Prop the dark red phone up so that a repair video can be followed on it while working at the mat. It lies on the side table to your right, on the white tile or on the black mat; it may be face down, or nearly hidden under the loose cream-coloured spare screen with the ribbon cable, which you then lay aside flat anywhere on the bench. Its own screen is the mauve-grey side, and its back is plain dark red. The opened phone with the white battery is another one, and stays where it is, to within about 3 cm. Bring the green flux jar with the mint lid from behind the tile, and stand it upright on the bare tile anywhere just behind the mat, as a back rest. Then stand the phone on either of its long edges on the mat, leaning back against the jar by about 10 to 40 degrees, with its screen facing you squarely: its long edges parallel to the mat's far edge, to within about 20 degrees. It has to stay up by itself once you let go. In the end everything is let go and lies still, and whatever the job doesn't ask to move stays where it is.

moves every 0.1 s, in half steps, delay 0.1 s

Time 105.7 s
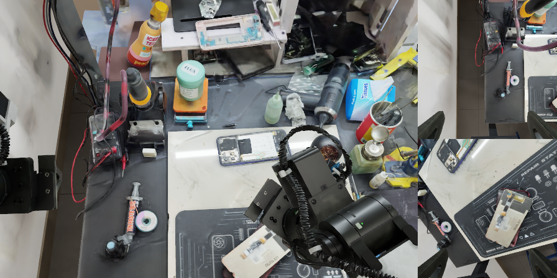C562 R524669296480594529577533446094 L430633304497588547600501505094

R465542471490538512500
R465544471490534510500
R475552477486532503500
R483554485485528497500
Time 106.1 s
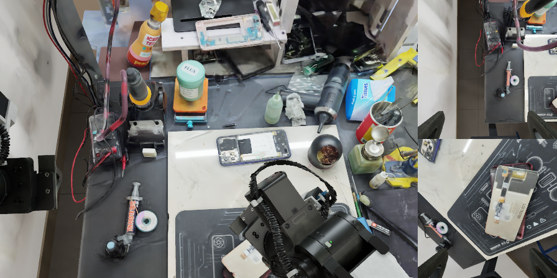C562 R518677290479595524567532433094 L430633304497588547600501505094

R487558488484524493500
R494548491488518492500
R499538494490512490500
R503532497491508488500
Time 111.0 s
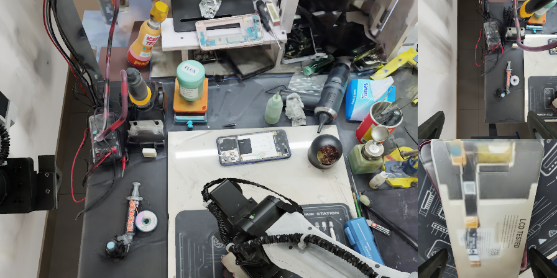C562 R517702287501600500561499421094 L430633304497588547600501505094

R502496502
R502496500
R502496500
R502496500
R502496500
R502496502
R504496499
R505498497
R505500495
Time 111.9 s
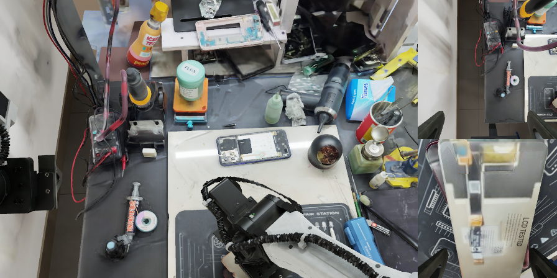C562 R517701288501600501561500421094 L430633304497588547600501505094

R505500495
R505500495
R505500497
R505500497
R505500497
R503500497
R503500495
R503500495
R503500497
R503500497
R503500497
R503500495
R503500495
R503500497
hold
R502500498498500498468
R502500498498500498468
R502500498498500498484
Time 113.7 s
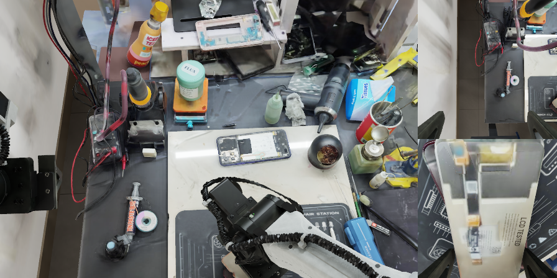C562 R517701287501600500561499421074 L430633304497588547600501505094

R502500498500500500493
R502500498500500500493
R502500498500500500493
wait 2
R500480502507500505490
R497460505513500512490
R493428508525500521490
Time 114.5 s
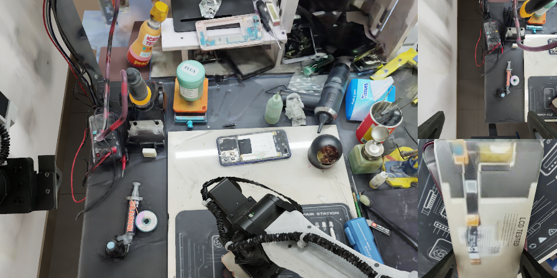C562 R517701287501600500561500421070 L430633304497588547600501505094

R494402510535500529490
R492390510538496533490
R496392509537492529490
R483402524530478518490
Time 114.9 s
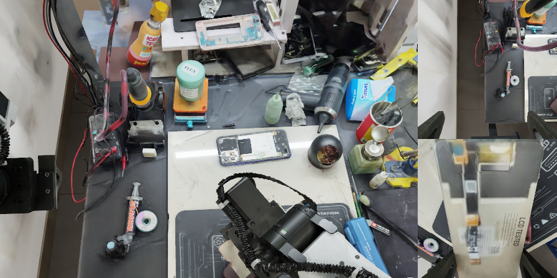C562 R515686290486597518559523423070 L430633304497588547600501505094

R468402542528466508490
R451410566527454500490
R446426573523450493490
R447456575515446484490
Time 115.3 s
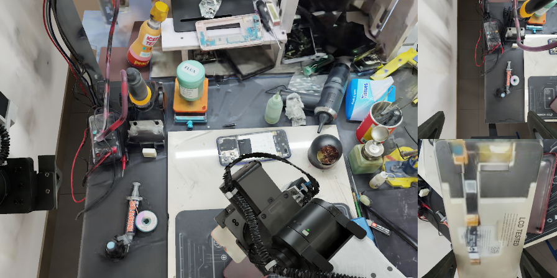C562 R509671296477594527567535435070 L430633304497588547600501505094

R451470576512446481490
R467480554512460487490
R467486554510458488490
R464490561509456486490
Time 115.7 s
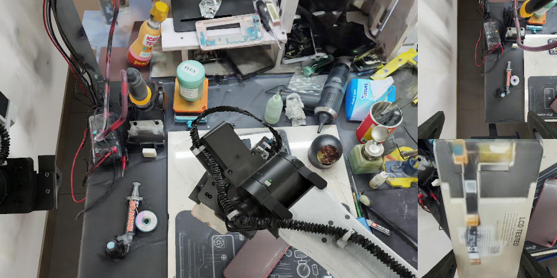C562 R502668306480595525583530452070 L430633304497588547600501505094

R467490556508464490490
R466502561508462488490
R464508561507458486490
R467502556508464490490
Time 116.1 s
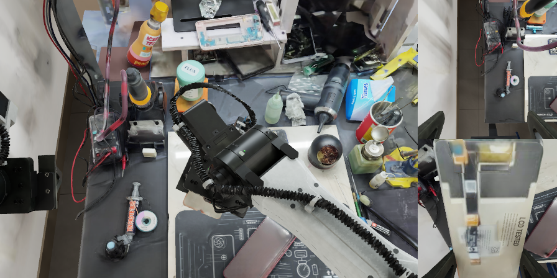C562 R497668313483596522591524467070 L430633304497588547600501505094

R468518558506462490490
R471526557503460487490
R471522557504466491490
R473540553502466489490
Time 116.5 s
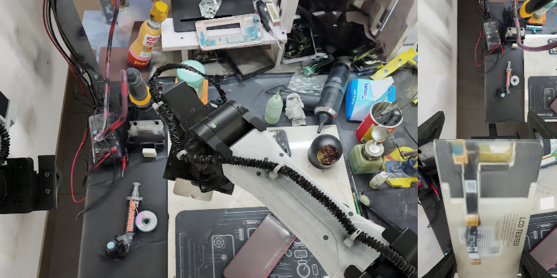C562 R491672321485597519597518483070 L430633304497588547600501505094

R479552545497466488490
R476554550497466488490
R482568541493472487490
R491578526491478488490
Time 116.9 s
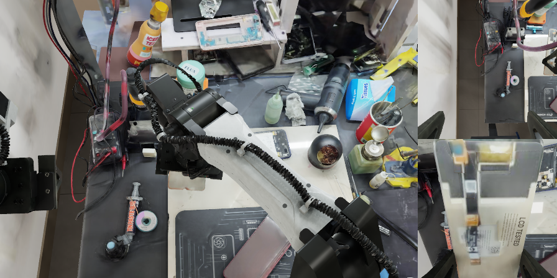C562 R487680328490598514599511497070 L430633304497588547600501505094

R498576519489484488490
R498556517492488493490
R498548517495492495490
R501540514497494497490
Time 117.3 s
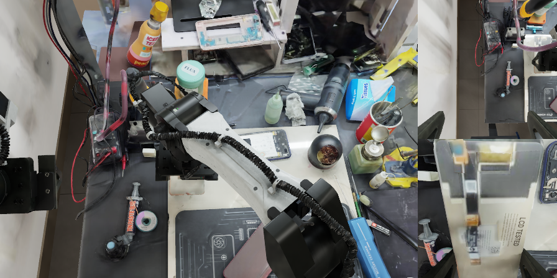C562 R486692328496600506600504503070 L430633304497588547600501505094

R501538512497496497490
R501538512497496497490
R501534512497496497490
R499528515
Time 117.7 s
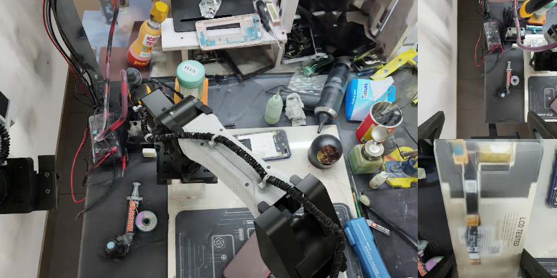C562 R487698328499600502600501503070 L430633304497588547600501505094

R499524515500496500490
R501522512500496500490
R501524514500498500490
R501526512498498498490
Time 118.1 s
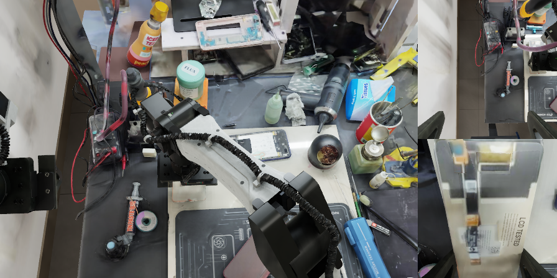C562 R487701328501600500600499504070 L430633304497588547600501505094

R499522515
R499516515
R501508512
R502504510
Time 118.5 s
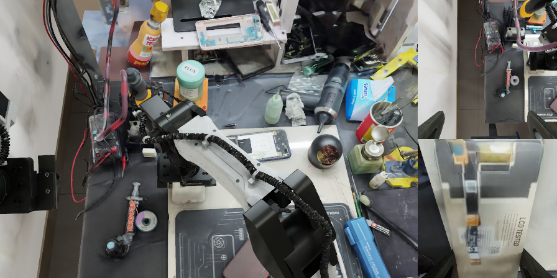C562 R487703328502600499600498504070 L430633304497588547600501505094

R502504510
R502506510
R502506510
R502506510
R502506510
R502506510
R502506508
R501504506
R501502504
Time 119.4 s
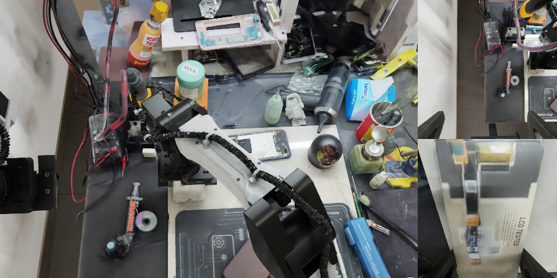C562 R487703329501600499600499504070 L430633304497588547600501505094

R498502502
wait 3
R498502502
hold
R498502502500498502519
R498502502500500502519
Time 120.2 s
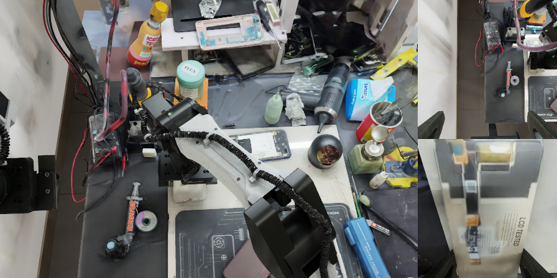C562 R487703329501600499600499505072 L430633304497588547600501505094

R498502500500500502513
hold
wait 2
R497474503507500505507
R495446505512500510507
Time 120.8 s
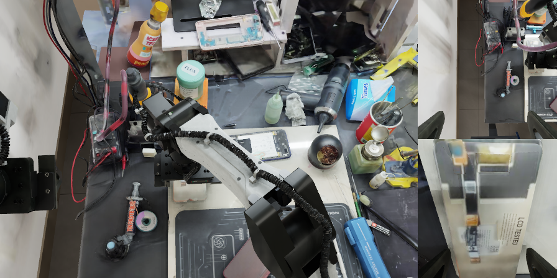C562 R487703329501600499600499505089 L430633304497588547600501505094

R498400502520502516500
R502354500527504523500
R520330481533518528500
R539332465533530530500
